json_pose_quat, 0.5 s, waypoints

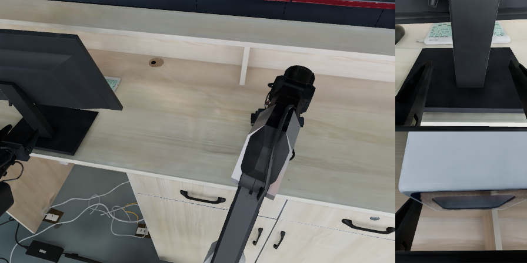R 421 -529 59, 45 -4 -89, 9 100 0, 105. L 370 160 101, 98 -18 -3, -19 -98 -2, 78. Camera -124 -321 690, 64 1 -77, 0 -100 -1
{"right": {"position": [0.421, -0.529, 0.059], "rotation": [0.232, 0.045, 0.972, -0.009], "gripper": 0.105}, "left": {"position": [0.370, 0.160, 0.101], "rotation": [0.059, 0.716, -0.073, 0.692], "gripper": 0.078}}

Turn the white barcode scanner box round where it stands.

{"right": {"position": [0.361, -0.519, 0.128], "rotation": [0.302, 0.046, 0.952, -0.014], "gripper": 0.106}, "left": {"position": [0.370, 0.160, 0.102], "rotation": [0.059, 0.715, -0.073, 0.693], "gripper": 0.079}}
